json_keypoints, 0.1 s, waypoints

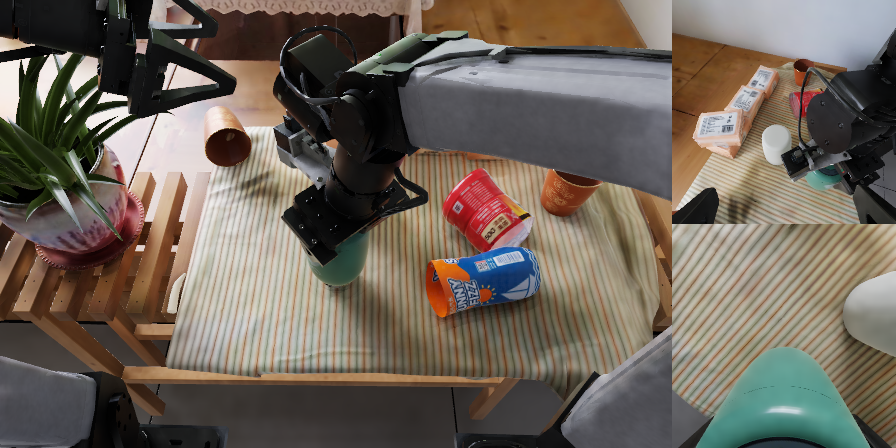R 236 7 108, 18 18 -97, 67 -74 -2, 79. L 286 118 313, 28 -83 -48, -95 -33 1, 91. Camera -82 -7 562, 59 3 -81, 3 -100 -2
{"right": {"points": [214.7, -15.2, 224.4, 202.5, 43.3, 109.2, 268.9, -29.7, 107.4]}, "left": {"points": [252.6, 218.2, 370.3, 234.1, 100.2, 313.8, 338.8, 136.2, 312.8]}}

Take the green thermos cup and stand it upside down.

{"right": {"points": [215.4, -15.1, 222.3, 205.3, 39.5, 106.3, 267.5, -29.0, 105.6]}, "left": {"points": [252.8, 218.2, 370.2, 234.0, 100.2, 313.3, 339.7, 136.5, 312.8]}}
